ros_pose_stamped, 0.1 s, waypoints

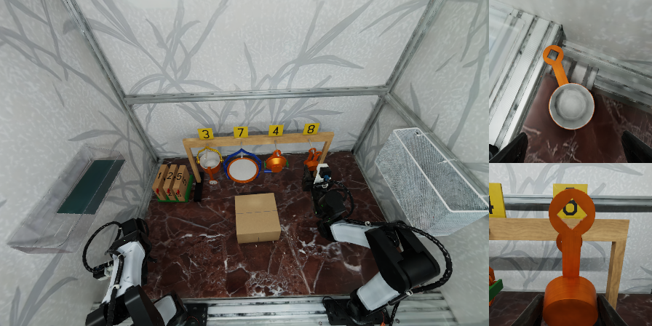R 451 -214 238, 99 1 17, 1 -100 0, 48. L 123 477 74, -19 49 -85, 92 38 1, 90. Camera -54 50 869, 65 1 -76, -2 -100 -3
right_pose: {position: {x: 0.4508, y: -0.2137, z: 0.2385}, orientation: {x: -0.644, y: -0.005, z: -0.765, w: 0.003}}
right_gripper: {position: 0.0478}
left_pose: {position: {x: 0.1234, y: 0.4773, z: 0.0745}, orientation: {x: -0.533, y: -0.801, z: -0.155, w: 0.223}}
left_gripper: {position: 0.0899}

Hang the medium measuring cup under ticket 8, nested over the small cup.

right_pose: {position: {x: 0.4542, y: -0.2127, z: 0.2253}, orientation: {x: -0.659, y: -0.009, z: -0.752, w: 0.003}}
right_gripper: {position: 0.0041}
left_pose: {position: {x: 0.1235, y: 0.4773, z: 0.0746}, orientation: {x: -0.535, y: -0.801, z: -0.154, w: 0.222}}
left_gripper: {position: 0.0905}
